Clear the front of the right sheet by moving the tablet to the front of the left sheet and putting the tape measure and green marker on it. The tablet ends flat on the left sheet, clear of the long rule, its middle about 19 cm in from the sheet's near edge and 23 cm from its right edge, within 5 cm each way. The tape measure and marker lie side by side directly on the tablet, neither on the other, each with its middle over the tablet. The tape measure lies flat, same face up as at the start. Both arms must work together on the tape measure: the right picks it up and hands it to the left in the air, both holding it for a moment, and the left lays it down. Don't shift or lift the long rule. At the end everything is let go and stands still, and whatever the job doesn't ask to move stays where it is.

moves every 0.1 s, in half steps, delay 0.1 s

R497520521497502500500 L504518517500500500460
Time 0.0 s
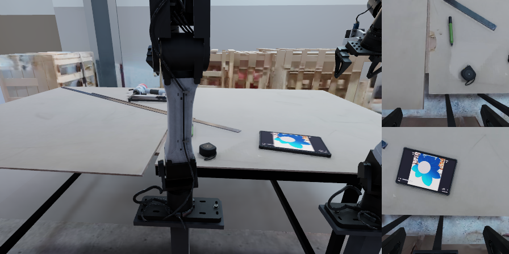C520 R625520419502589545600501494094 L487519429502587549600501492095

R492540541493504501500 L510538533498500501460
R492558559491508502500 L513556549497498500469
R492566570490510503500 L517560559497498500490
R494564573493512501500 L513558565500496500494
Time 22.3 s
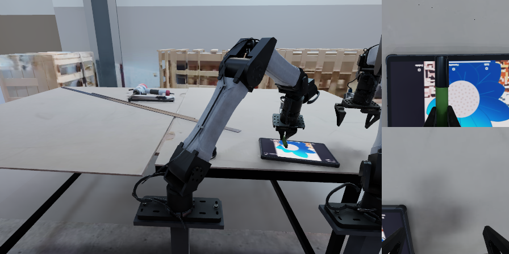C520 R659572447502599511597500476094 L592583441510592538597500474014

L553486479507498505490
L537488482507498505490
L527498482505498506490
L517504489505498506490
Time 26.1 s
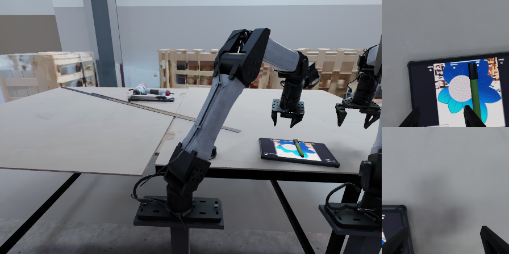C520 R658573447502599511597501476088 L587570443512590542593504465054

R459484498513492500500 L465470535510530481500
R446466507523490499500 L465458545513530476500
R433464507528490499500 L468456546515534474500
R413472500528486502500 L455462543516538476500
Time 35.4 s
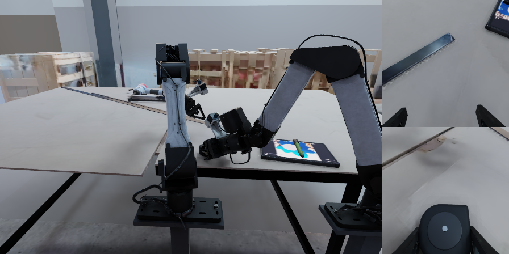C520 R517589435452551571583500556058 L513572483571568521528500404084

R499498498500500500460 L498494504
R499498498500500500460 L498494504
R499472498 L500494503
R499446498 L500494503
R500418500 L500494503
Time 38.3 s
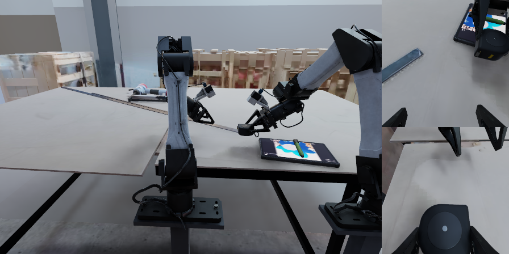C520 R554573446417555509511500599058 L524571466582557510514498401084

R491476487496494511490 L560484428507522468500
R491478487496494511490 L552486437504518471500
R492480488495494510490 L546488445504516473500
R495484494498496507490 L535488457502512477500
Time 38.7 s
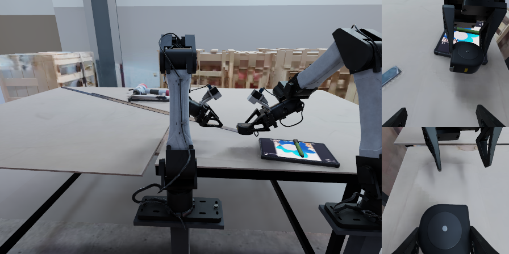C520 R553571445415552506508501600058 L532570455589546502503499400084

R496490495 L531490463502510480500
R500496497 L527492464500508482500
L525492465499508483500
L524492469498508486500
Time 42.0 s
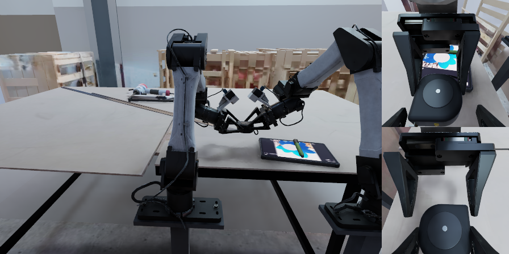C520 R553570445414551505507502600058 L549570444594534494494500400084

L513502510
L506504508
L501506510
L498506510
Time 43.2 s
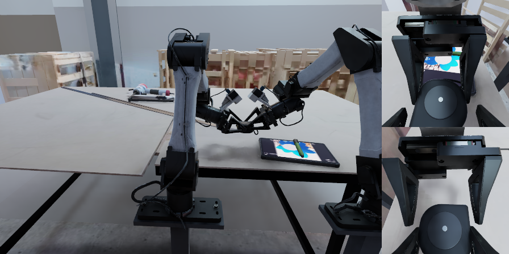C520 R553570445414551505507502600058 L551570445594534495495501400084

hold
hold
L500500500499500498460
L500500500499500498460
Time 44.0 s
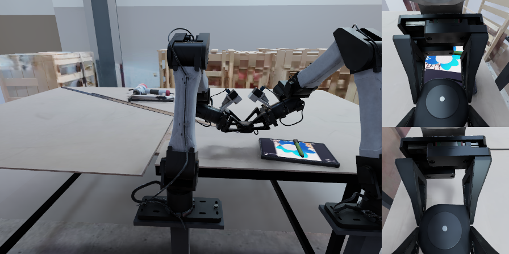C520 R553570445414550505507502600058 L551570445594535496495501400059

hold
hold
hold
hold
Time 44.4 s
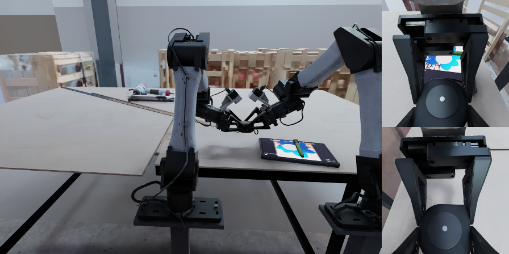C520 R553569445414550505507502600058 L551570445594535495495501400059

R500504500
R500504500
R500504500
R500504500
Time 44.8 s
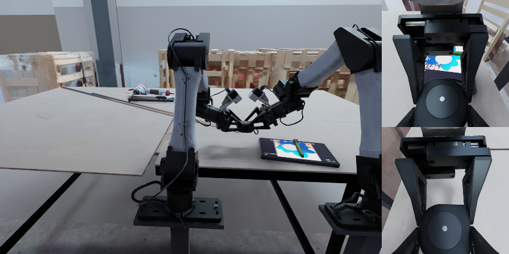C520 R553569445414551506508502600058 L551570445594535495494501400059

hold
hold
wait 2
R497502500501500502535
R498502501501500502535
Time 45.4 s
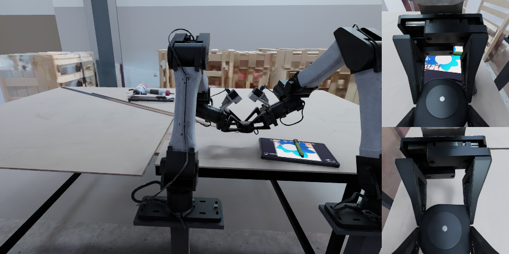C520 R553570445414551506508502600059 L551570445594534495494501400059

R500502500500500500530
R499502496 L500496500
R500502494493500501500 L500494500
R500502494493500501500 L500494500
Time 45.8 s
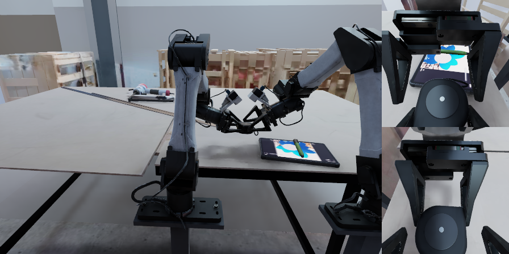C520 R553569446414550507507499600091 L551571445594535494493501400059

R499502496493502501500 L500494500
R500502497 L500494500
L500494500
R524500498 L500496500
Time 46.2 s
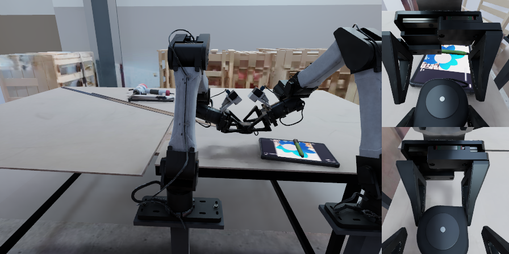C520 R553569445414550506507500600091 L551571445594535494493501400059

R551498496497500497500 L500496500
R577496498498502491500 L500494500
R586494503500500487500 L500494500
R585492501501498486500 L502494499
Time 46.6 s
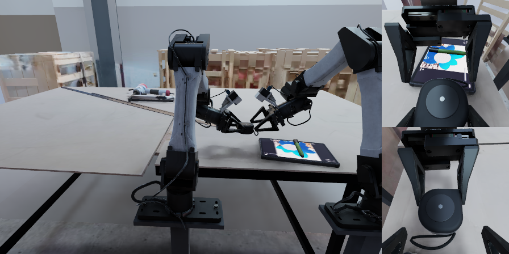C520 R563569446415552508511503599091 L551571445594535494494500400059

R585502498499498477500 L519500497503492500490
R588518496494500471500 L535504494503486500490
R590526497491502465500 L550506497503480500490
R592528500489502462500 L570506508508472501490
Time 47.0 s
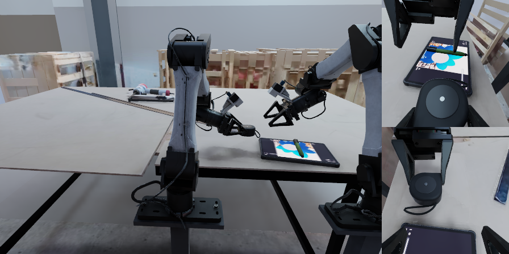C520 R577566448420559511514500599091 L554573440594534496497495400059

R595526501489502459500 L581508521513462502490
R598526501489502459500 L584508528513456502490
R598526498489504459500 L586498540517450501490
R598528498488504461500 L581490549520448499490
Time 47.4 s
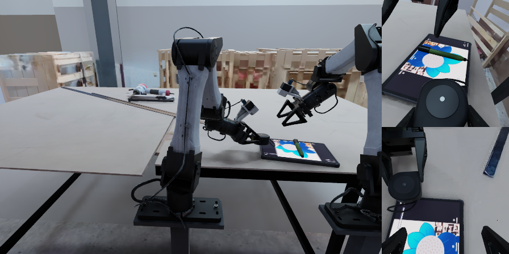C520 R590567451429569514518499598091 L566579434593537503506492401059

R592526497486502462500 L572490551520448496490
R570524496487500469500 L550488552517456496490
R557524493488500473500 L536504551516460497490
R549522490489498478500 L526520546514464498490
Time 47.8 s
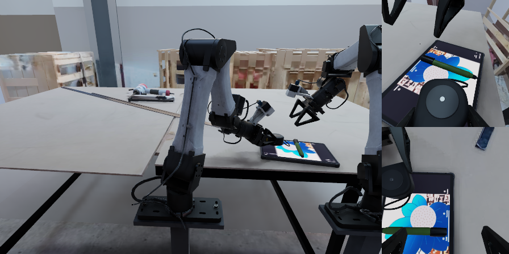C520 R602568452440579514522499598091 L577578434591537518521495402059

R547520494490500479500 L524528540513468500490
R544518496492500481500 L522526532513472500490
R539516496493500482500 L516512534514476498490
R525516495493498485500 L510506536516478497490
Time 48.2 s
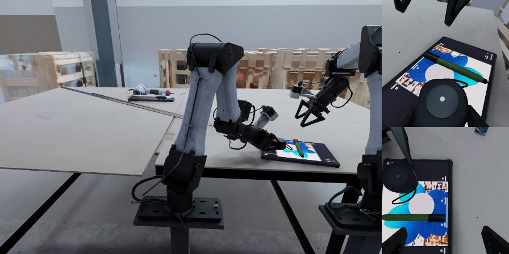C520 R608568452446583514523499597091 L581583435589538525529495404059

R516516494494496490500 L506508535515482495490
R513516494494496492500 L504512533513484497490
R512514495494496492500 L503514529513486497490
R510512497494498492500 L504512526514486498490
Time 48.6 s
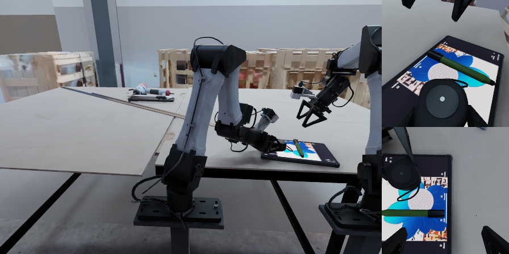C520 R609569452448584513523499597091 L581585436588537529532496405059

R510512497494498492500 L502510524513488500490
R509512495495498494500 L501510523510488499490
R505508496 L501510523508488501490
R503504497 L500510521508488501490
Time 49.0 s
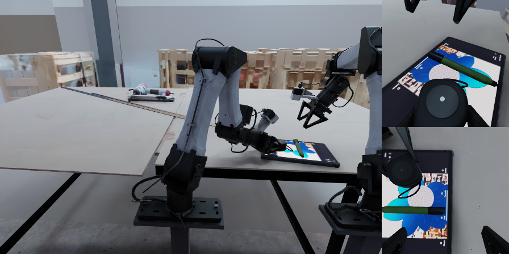C520 R610570452450586511522501598091 L582586437589536529533497406059

L500508521508488501490
L500508521508488501490
L498508520507488502490
L499508517505490503490
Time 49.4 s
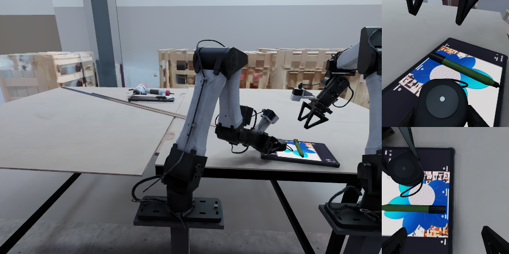C520 R611570452451586510521501598091 L582586437589534531534499406059

L496506514503492503490
L495506510
L495506507
L495506507
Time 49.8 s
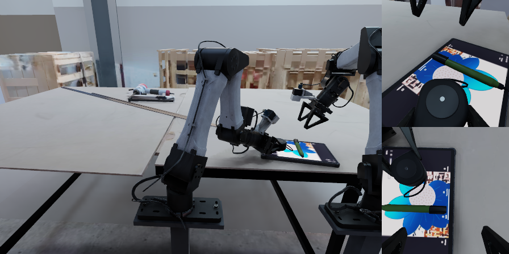C520 R611571452451586510521501598091 L582586438588534534536501407059

L497506505
L498506504
L498506501
L498506501
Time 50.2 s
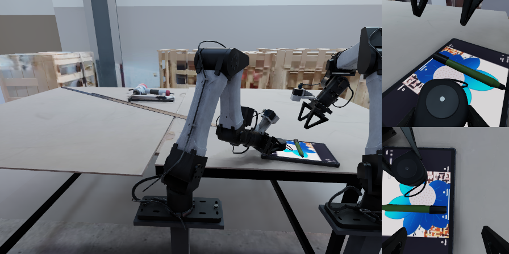C520 R611571452451586510521501598091 L582586439588534535536501407059

L498506501
L498506501
L499506498
L500506497
L500504497
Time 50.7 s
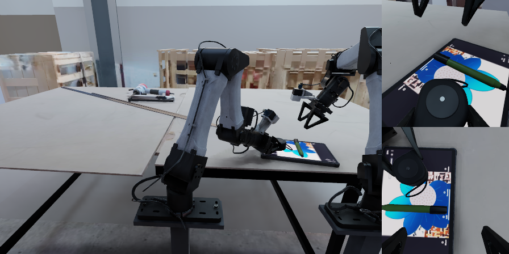C520 R611571452451586510521501598091 L582586439587534535537501407059

L499504498
L499504498
L499502498498500501534
L502500499498502501534
L502498499498502501529
L507484499503504495500
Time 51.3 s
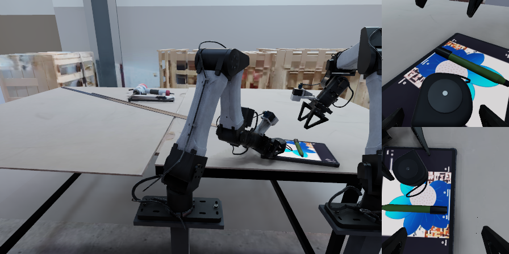C520 R611571452451586510521501598091 L582588439586537536539500408092

L502450496503504495500
L498420491505504493500
L494394490505506493500
L492370491508506491500
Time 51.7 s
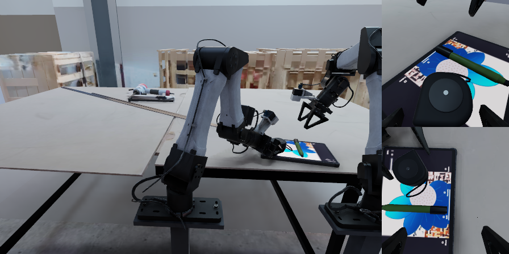C520 R611571452451586510521501598091 L581584439585540536539499408092

L489368491508506491500
L491396489505506493500
L490400488505506493500
L488394486505506493500
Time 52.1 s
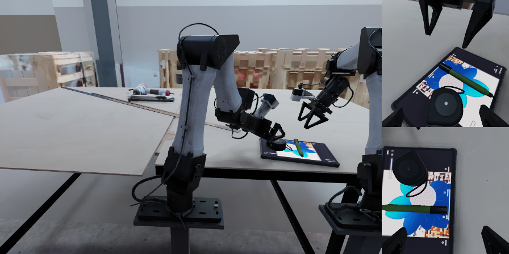C520 R610571452451586510521501598091 L579571439584540537540500409092

L484378487506506492500
L489386491508506491500
L470400486503496492500
L448422479497488497500
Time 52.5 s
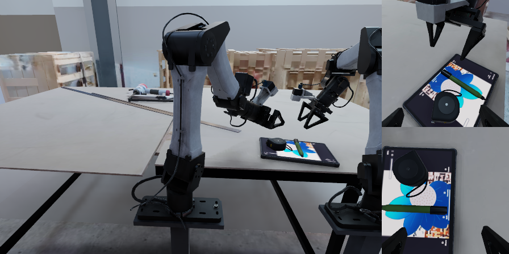C520 R610570452450586510521501598091 L576559438583540539542499409092

L437432478496482498500
L424456478493474501500
L417488476488470502500
L427506478487472503500
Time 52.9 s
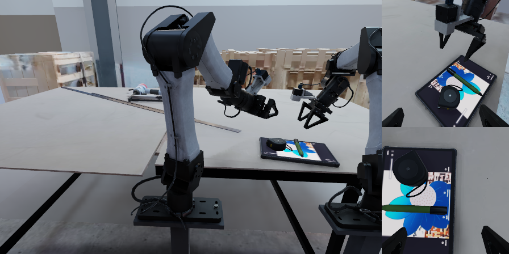C520 R610570452450586510521501598091 L565553436576544547554498416092

L423508481487470503500
L423500484490468501500
L430494486494472500500
R517506486499500493500 L426494484494470500500
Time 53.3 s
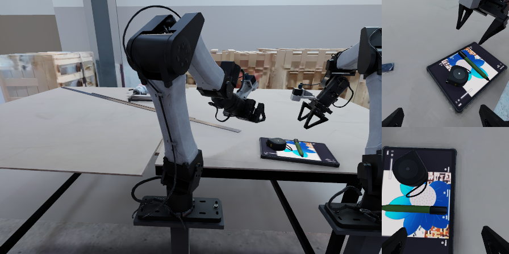C520 R610570452450586510521501598091 L552558434564553555568494427092

R535512473497502484500 L423498484493468501500
R540514466496502483500 L432498485493470501500
R558516451494502471500 L435500485493470501500
R568508444496500464500 L436502486492472499500
